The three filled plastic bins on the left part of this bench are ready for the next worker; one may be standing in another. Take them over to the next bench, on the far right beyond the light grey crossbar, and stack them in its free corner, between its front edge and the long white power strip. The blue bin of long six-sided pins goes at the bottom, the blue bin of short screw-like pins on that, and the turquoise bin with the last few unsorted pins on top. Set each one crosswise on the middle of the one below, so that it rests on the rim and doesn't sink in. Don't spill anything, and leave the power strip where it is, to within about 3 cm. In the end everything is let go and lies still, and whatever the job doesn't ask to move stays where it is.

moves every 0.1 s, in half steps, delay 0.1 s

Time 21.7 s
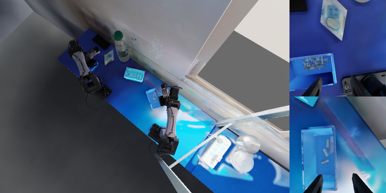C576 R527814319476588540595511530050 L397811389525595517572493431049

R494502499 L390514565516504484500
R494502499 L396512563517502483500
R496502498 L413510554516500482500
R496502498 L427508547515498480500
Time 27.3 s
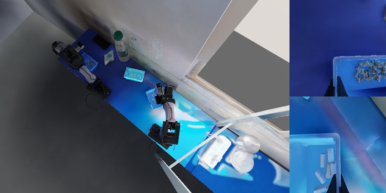C576 R521832327472587539592514535003 L368832410539588528577486438003

R511408501499510496498 L504418505
R511380504505512496498 L507394499500496500498
R523378496503526497498 L532392489500494500498
R534392482500540500498 L555400478499490498498
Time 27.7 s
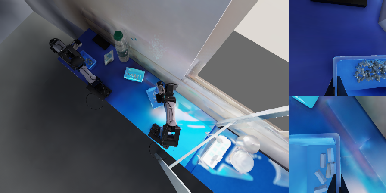C576 R522822328474588540594513533003 L367823411538588529577487437003

R535424473494540499498 L562426474497490497498
R534444475494534499498 L556450480495492494498
R527460485499524498498 L540476482494492492498
R522466492502518499498 L530490486494492492498
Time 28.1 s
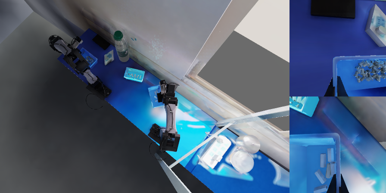C576 R525813325479589541597514520003 L372813410535588531578490438003

R517466499506512498498 L522492489496494495498
R515466503507510496498 L521490491497494497498
R514464504507508496498 L519488492497496497498
R514464504507508496498 L519488492497496497498
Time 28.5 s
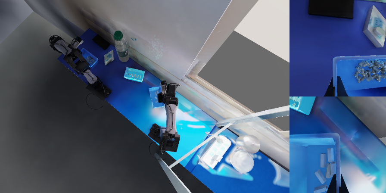C576 R525814324480590540597515517003 L373813409536588530579488439003

R512464505507508496498 L519488492
R514464507510508497498 L518488493
R514464507510508497498 L518488493
R512462508510508497498 L518488493
R512464508510508497498 L518488493
R512464508510508497498 L518488493
R512464508510508497498 L518488493
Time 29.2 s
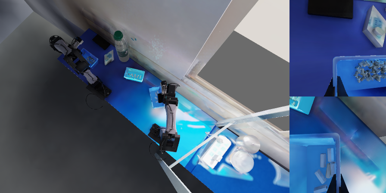C576 R525814323480590539598515516003 L373813409537588529579487440003

R512464508510508497498 L516490494
R512464508510506497498 L512494495
R512464508510506497498 L506498498
R512464508510506497498
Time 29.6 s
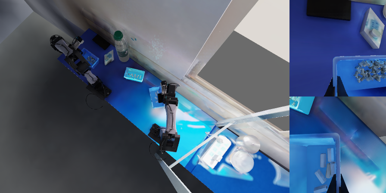C576 R525814323480590539598515516003 L375811408537588529579487440003

R512464508510506497498
R512464508510506497498
R512464508510506497498
R512468508509506495498
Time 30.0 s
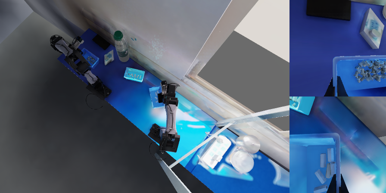C576 R526812324480589540598515516003 L375811408537588529579486441003

R509478505506506498498
R506492501
hold
hold
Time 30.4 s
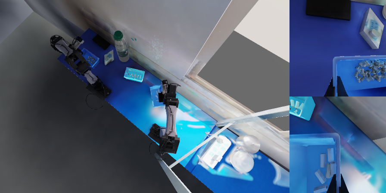C576 R527809325482588544598513515003 L375811408537588529580486441003

hold
hold
hold
hold
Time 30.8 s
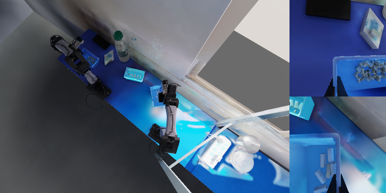C576 R527809324482588543598513514003 L375811408537588529579486441003

hold
R507494496500502500498 L509498498
R515488493500506500498 L517498496502498499498
R536476481502516499498 L541494487
R551464471502524499498 L557490481504498499498
R574448451502538499498 L584486469
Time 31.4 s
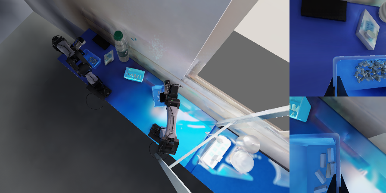C576 R531807323485588545599513508003 L380811406538588529579485441003

R589438439499548498498 L601484462
R600434420497558500498 L615482451503498500498
R602434410494562502498 L620482442502500499498
R596438399493564504498 L619486430500502497498
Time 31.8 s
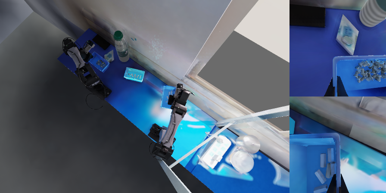C576 R548794314502586552597511479003 L399808398538587530577489437003

R591440396491566505498 L617490421496504495498
R584442394492566506498 L601494421495506497498
R581442394494566508498 L585496427492508499498
R578444391494566508498 L562502440490506503498
